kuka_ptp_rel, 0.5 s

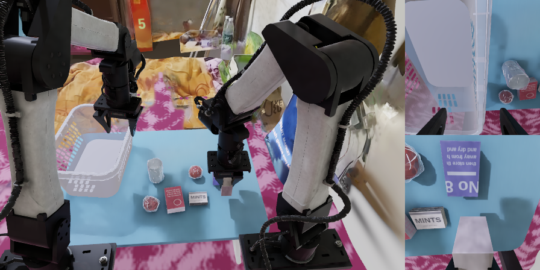R joints 26 100 41 -34 0 30, 208 -128 72, -4 -2 -100, -6 -100 3, 21. L joints -16 113 82 -64 -2 -6, 333 143 159, -7 6 -100, -18 -98 -5, 61. Camera -249 0 666, 73 -9 -67, -9 -100 4

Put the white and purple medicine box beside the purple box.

R: PTP_REL {A1 0.11, A2 0.58, A3 -0.33, A4 0.28, A5 0.14, A6 -0.06}
R: GRIP(18.8)
L: PTP_REL {A1 -0.35, A2 -0.18, A3 -0.09, A4 0.09, A5 -0.06, A6 0.00}
L: GRIP(60.6)
